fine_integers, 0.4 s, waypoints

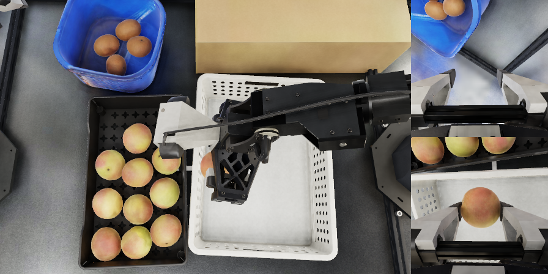R -14 -36 126, -8 20 -98, 99 -11 -11, 50. L 246 324 182, 43 -25 -87, -34 85 -41, 61. Camera -127 -1 691, 28 -3 -96, -1 -100 2
-1395,-3573,12633,-22008,-19425,-1001,4997,24552,32433,18236,-6069,26462,-4932,6071

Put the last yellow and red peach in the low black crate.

4904,11126,12408,-20908,-19811,-3352,4320,24543,32430,18260,-6063,26457,-4939,6040
